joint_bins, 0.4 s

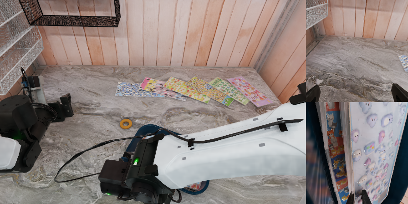R joints 76 109 69 -61 36 16, 168 -45 55, 53 -29 -80, 72 -35 60, 9. L joints 1 88 17 61 -4 -4, 384 320 126, 98 8 -19, 9 -99 6, 91. Camera -48 25 534, 71 -5 -70, -3 -100 4

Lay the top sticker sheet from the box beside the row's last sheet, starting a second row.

132 124 138 110 134 135 0 128 128 128 128 128 128 255
